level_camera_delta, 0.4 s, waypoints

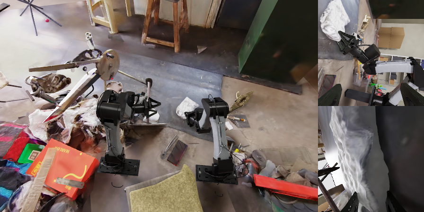R 221 1102 575, -36 63 69, 28 78 -57, 40. L 5 885 510, 95 24 19, 23 -97 7, 88. Camera 1137, 2 86 51, 100 -2 0

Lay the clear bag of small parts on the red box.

R480404479504466509460 L500500500500500500501
